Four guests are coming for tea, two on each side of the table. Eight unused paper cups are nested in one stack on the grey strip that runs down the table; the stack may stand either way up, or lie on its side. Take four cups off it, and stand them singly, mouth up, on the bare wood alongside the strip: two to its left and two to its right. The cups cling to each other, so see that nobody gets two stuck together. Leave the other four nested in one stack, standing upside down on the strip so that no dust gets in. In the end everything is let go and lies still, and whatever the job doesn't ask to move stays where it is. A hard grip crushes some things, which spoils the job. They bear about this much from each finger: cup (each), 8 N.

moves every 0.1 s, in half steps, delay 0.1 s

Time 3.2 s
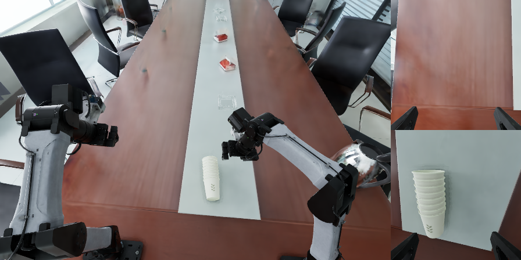C549 R541667356483598514599516505089 L424630354502587550600502492095

R447516499493500504500
R456514495493500504500
R472510492494500501500
R477508491
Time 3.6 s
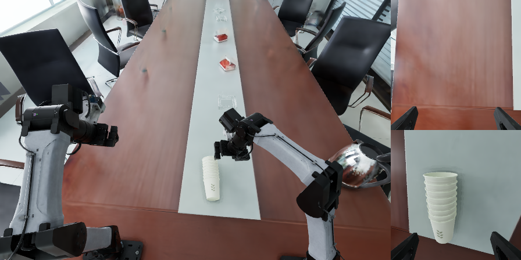C549 R535670357482598512598518505089 L424630354502587550600502492095

R477506491
R477510489
R476512491
R476514493
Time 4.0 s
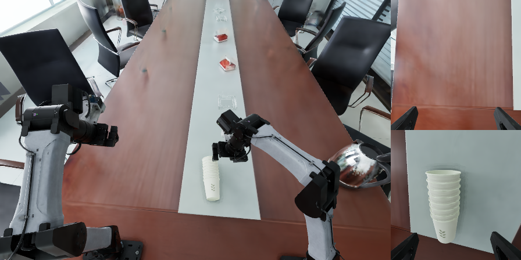C549 R533670355482598512598518505089 L424630354502587550600502492095

R478518493
R483518496
R487516495
R489514496
